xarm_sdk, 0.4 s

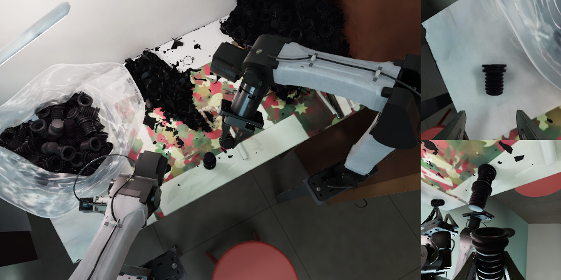R 203 -34 153, -39 56 -73, -66 -73 -21, 29. L 186 272 60, 18 46 -87, 91 -41 -3, 58. Camera 51 91 798, 26 -13 -96, -45 -89 0
right.set_servo_cartesian([203.0, -34.2, 153.0, -164.0, 40.9, -31.5])
right.set_gripper_position(265)
left.set_servo_cartesian([186.2, 271.9, 60.0, -178.3, -29.7, 65.0])
left.set_gripper_position(537)

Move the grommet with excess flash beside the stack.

right.set_servo_cartesian([199.3, 8.1, 151.7, -175.0, 61.6, -51.2])
right.set_gripper_position(218)
left.set_servo_cartesian([190.6, 274.7, 61.6, -179.8, -31.7, 66.0])
left.set_gripper_position(533)
